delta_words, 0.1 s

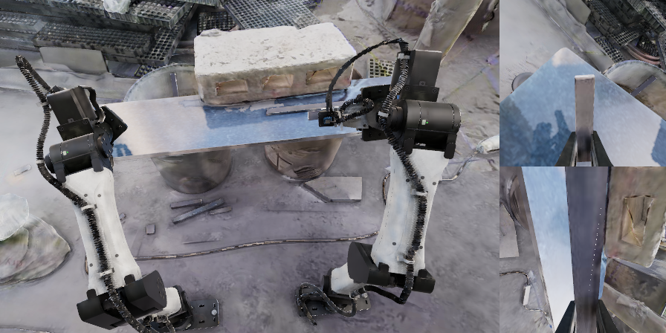R 231 483 442, -6 68 73, -10 -73 67, 18. L -355 524 447, -31 58 75, 75 -34 57, 13. Camera 920, -2 85 53, 100 2 0

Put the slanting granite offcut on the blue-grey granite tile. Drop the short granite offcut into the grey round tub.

R right 21 down 14 away 32 tipnear 5 cw 1 close 18 L right 27 up 47 away 78 tipaway 8 cw 11 tipleft 13 close 13
